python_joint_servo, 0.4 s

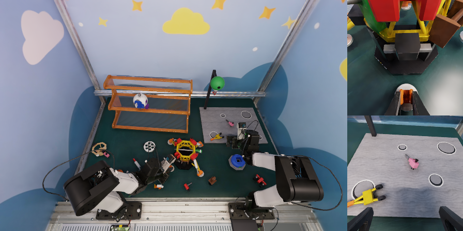R joints -2 84 26 25 -1 -4, 372 -311 79, 83 -1 -56, 2 -100 5, 93. L joints -48 81 9 36 2 1, 199 74 33, 52 -62 -59, -77 -64 0, 17. Camera -138 74 882, 64 -2 -77, 0 -100 2
right.servo_j([-0.029, 1.468, 0.457, 0.435, -0.018, -0.068])
right.gripper.move(0.093)
left.servo_j([-0.837, 1.414, 0.160, 0.623, 0.036, 0.022])
left.gripper.move(0.017)

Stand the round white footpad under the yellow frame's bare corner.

left.servo_j([-0.859, 1.453, 0.139, 0.684, 0.009, 0.002])
left.gripper.move(0.004)
